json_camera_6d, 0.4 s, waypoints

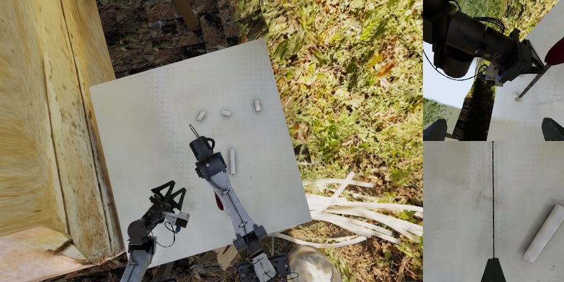R 1 95 965, 3 7 100, 91 -42 1, 2. L -120 166 852, 64 -75 16, 30 43 85, 92. Camera 1056, 0 -16 -99
{"right": {"position": [0.001, 0.095, 0.965], "rotation": [-0.415, -0.907, 0.078, 0.910, -0.416, 0.005], "gripper": 0.002}, "left": {"position": [-0.120, 0.166, 0.852], "rotation": [0.705, 0.500, -0.503, 0.299, 0.434, 0.850], "gripper": 0.092}}

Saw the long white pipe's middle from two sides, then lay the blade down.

{"right": {"position": [-0.034, 0.118, 0.938], "rotation": [-0.617, -0.786, 0.045, 0.771, -0.615, -0.168], "gripper": 0.000}, "left": {"position": [-0.048, 0.266, 0.894], "rotation": [0.475, 0.829, -0.297, 0.031, 0.321, 0.947], "gripper": 0.092}}
